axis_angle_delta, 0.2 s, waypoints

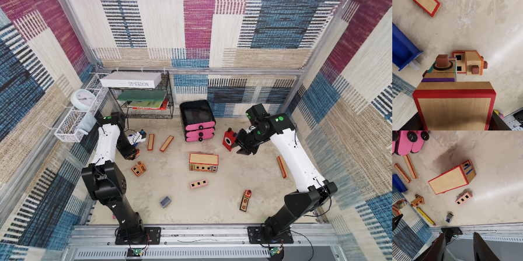R 298 -137 277, 13 43 -89, -51 -74 -43, 34. L 340 381 167, 2 1 -100, -74 -68 -2, 63. Camera -105 47 911, 63 -1 -78, -1 -100 1

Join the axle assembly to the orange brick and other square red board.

right position: 0.0 0.0 0.0; gripper: 3.5
left position: -0.8 -0.1 0.0; rotation: -0.29 0.90 0.34 1.7; gripper: 2.3
